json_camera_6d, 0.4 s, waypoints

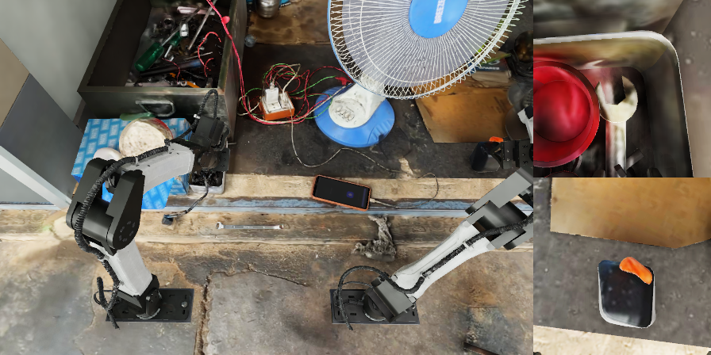R 646 -72 838, 1 -14 99, 99 -14 -3, 93. L -148 -54 963, 7 -2 100, 99 10 -7, 24. Camera 855, -2 -49 -87
{"right": {"position": [0.646, -0.072, 0.838], "rotation": [-0.148, -0.979, -0.139, 0.989, -0.145, -0.031], "gripper": 0.093}, "left": {"position": [-0.148, -0.054, 0.963], "rotation": [0.096, -0.995, -0.023, 0.993, 0.097, -0.073], "gripper": 0.024}}

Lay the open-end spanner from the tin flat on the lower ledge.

{"right": {"position": [0.645, -0.072, 0.838], "rotation": [-0.148, -0.979, -0.139, 0.989, -0.145, -0.031], "gripper": 0.094}, "left": {"position": [-0.148, -0.055, 0.984], "rotation": [0.105, -0.994, 0.004, 0.993, 0.105, -0.058], "gripper": 0.025}}
